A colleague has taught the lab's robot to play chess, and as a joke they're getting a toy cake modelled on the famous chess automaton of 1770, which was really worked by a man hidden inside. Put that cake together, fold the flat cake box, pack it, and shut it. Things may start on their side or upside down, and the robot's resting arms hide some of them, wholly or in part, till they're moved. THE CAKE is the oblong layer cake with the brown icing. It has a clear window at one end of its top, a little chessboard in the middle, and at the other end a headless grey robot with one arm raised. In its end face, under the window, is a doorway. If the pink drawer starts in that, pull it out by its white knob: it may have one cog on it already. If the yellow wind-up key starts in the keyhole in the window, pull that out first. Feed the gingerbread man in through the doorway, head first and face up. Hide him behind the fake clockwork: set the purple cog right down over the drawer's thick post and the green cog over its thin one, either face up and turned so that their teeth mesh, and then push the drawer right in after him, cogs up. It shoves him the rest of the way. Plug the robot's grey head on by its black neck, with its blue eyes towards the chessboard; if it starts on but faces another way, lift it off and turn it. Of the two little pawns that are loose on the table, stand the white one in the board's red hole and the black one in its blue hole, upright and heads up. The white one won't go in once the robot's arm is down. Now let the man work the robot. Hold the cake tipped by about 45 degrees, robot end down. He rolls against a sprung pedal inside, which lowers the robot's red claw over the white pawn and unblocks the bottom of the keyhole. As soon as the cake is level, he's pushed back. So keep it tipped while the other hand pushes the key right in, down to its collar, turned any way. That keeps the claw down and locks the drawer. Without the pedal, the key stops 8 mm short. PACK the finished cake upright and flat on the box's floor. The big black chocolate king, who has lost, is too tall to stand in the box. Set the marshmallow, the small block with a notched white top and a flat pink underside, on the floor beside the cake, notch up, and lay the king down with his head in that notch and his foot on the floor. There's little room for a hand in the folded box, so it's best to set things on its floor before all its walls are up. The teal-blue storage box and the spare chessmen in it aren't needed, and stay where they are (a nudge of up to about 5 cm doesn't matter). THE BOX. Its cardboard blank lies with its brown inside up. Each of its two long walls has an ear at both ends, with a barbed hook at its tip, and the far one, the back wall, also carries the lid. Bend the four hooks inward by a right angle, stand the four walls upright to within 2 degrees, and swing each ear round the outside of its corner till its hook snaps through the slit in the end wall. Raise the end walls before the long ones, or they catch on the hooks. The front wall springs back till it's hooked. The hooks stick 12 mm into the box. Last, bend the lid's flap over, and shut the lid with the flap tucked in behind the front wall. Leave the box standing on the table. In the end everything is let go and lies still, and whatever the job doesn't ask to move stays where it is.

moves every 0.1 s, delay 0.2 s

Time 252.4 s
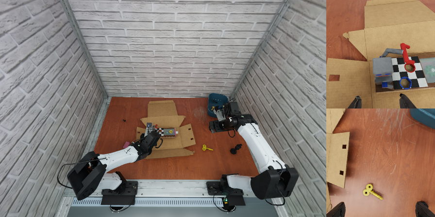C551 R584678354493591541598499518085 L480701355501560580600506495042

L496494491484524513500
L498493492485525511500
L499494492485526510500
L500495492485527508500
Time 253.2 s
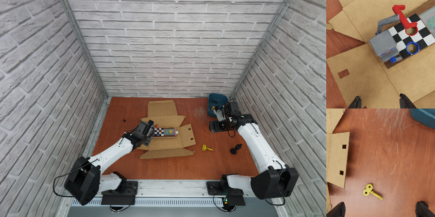C551 R584678354493591541598499518085 L474701352511583555587519454042

L503497493487531498500
L505495494488532496500
L506495495489532493500
L506494495490532490500
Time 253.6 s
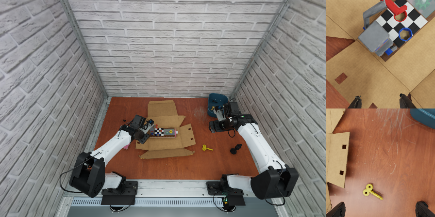C551 R584678354493591541598499518085 L472702352520590538573512433042

L506493495492532488500
L507492496494531485500
L509491497496530482500
L510491498498529479500
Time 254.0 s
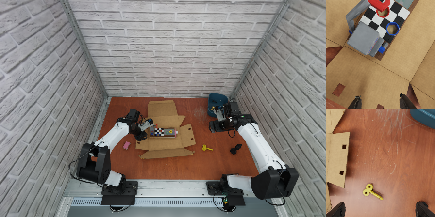C551 R584678354493591541598499518085 L471702353534592521555499416042

L510490499500527477500
L511488501502525475500
L512486503505523473500
L512485504507520472500
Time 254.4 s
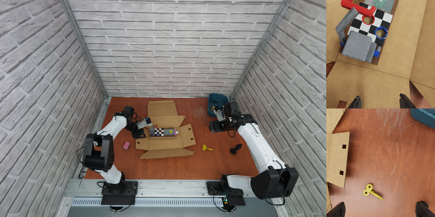C551 R584678354493591541598499518085 L470703356552585508533488406042

L513484506509518471500
L513483509511515470500
L513482512513512471500
L512482508510509476500
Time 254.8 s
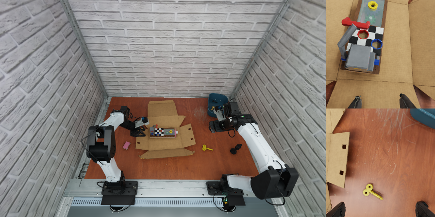C551 R584678354493591541598499518085 L471703359570571501514487402042

L511482508509506481500
L511482509508504484500
L509484509506502486500
L508486510505501487500
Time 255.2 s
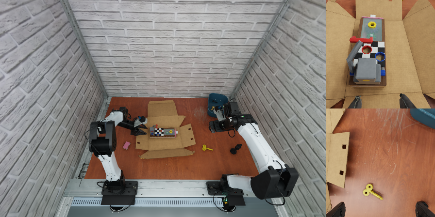C551 R584678354493591541598499518085 L474701362583556500504495400042

L507488511505501488500
L506488512505501488500
L505488510505501489500
L504488507503500491500
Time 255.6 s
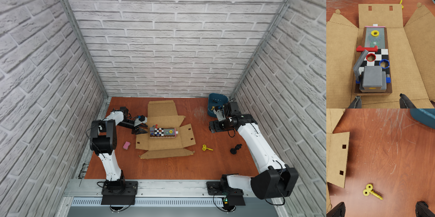C551 R584678354493591541598499518085 L475701364586551501503498400042

L503488504502500493500
L503489503502500494500
L503489502501500494500
L503490502501500494500
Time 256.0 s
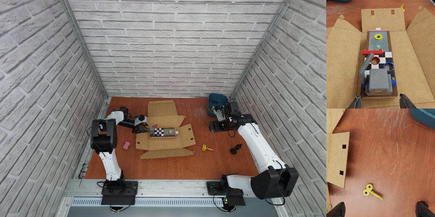C551 R584678354493591541598499518085 L476701366588548503503500400042

L503490501500500494500
L502490501500500494500
L502490501500500495500
L502490501500500495500
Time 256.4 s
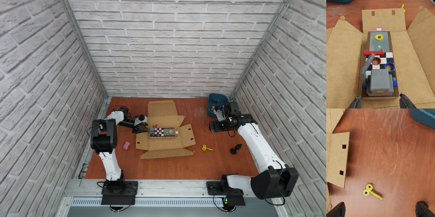C551 R584678354493591541598499518085 L476701366588548503503501400042

L502490501500500495500
L502490501500500495500
L502490501500500495500
L502492500500500495500
L502495498499500496500
L501497498
L501499498
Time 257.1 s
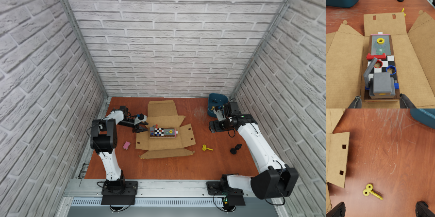C551 R584678354493591541598499518085 L476699367589545504503502400042

L500499498
L500500498
hold
hold
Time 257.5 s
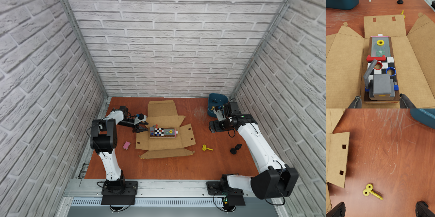C551 R584678354493591541598499518085 L476698367590544504503502400042

hold
hold
hold
hold
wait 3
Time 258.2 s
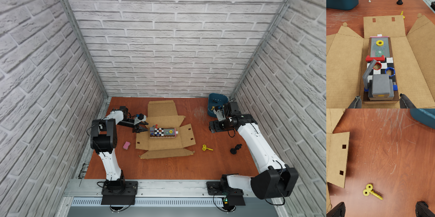C551 R584678354493591541598499518085 L476698367590543503503501400042

L502502500
L507508501
L512516501
L517522500500500499500
L520524499
L517518501501499499500
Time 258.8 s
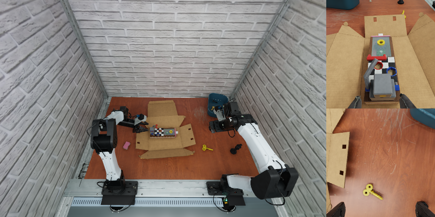C551 R584678354493591541598499518085 L477700367590543504503502400042

L510510503
L505504504
L503500503
L503500501
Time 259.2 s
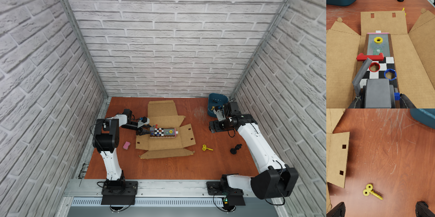C551 R584678354493591541598499518085 L481706366590543503503501400042

L503500500
L503500499
L503500499
L503500499
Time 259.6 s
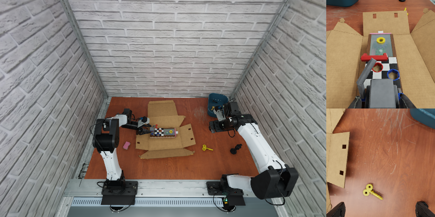C551 R584678354493591541598499518085 L481706367590542504504502400042

L503500499
L503500499
L503501499
L503501498
L503500498
L502499499
L502499499
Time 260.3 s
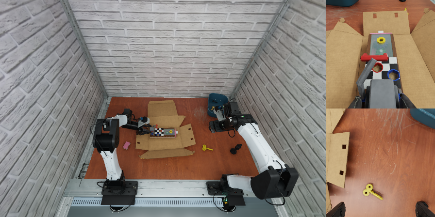C551 R584678354493591541598499518085 L481706367590542505504502400042

L502499499
L502499499
L502499499
L502499499
L502499499
L501499498
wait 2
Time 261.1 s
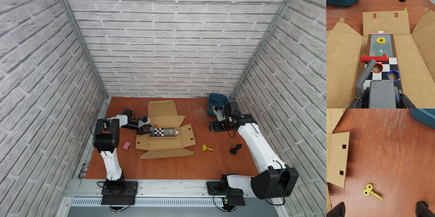C551 R584678354493591541598499518085 L482706367590542504504501400042

L500498500
L500498500
L500498500
L500498500501500500495
L500497501501500500495
L500497500501500500490
L500497500501500500490
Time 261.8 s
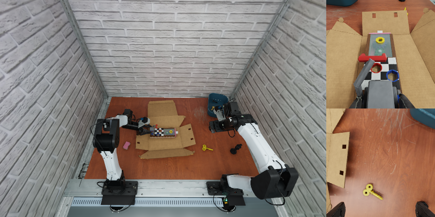C551 R584678354493591541598499518085 L482706367590542504504501400039

L500497501501500500490
L500497501501500500490
L500497500501500500490
L500497500501500500490
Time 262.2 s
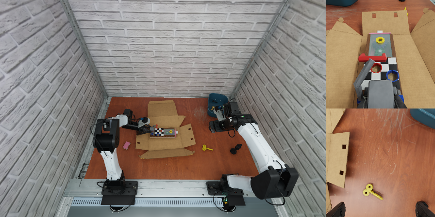C551 R584678354493591541598499518085 L482706367590542504504501400026

L500497500501500500495
L500497500501500500495
L500497500501500500495
L500497500501500500505
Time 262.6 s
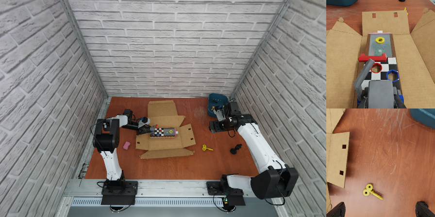C551 R584678354493591541598499518085 L482706367590542504504501400025

L500497501
L500498500
L500498501
L500498501
L500498501
L500498501
L500497501
L500498501
L500498501
L500498501
L500498500
L500498500
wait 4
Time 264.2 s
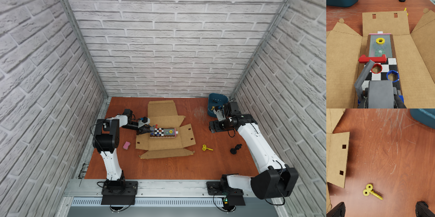C551 R584678354493591541598499518085 L482706367591542505504502400025

L500492500
L500485500
L500478500
L500475501
L500473501
L500474501
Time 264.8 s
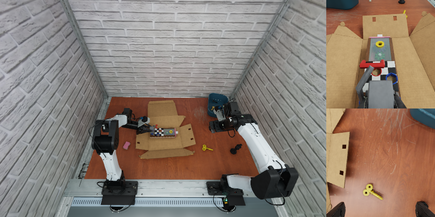C551 R584678354493591541598499518085 L482702366591542505504503400025

L500482500
L500489501
L500495501
L500497501
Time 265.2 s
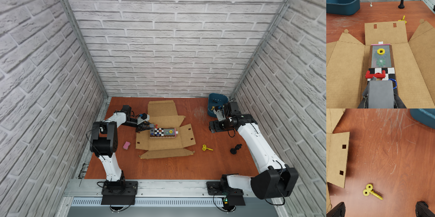C551 R584678354493591541598499518085 L482695366591542505504504400025

L500497503
L500497503
L500497503
L500497503
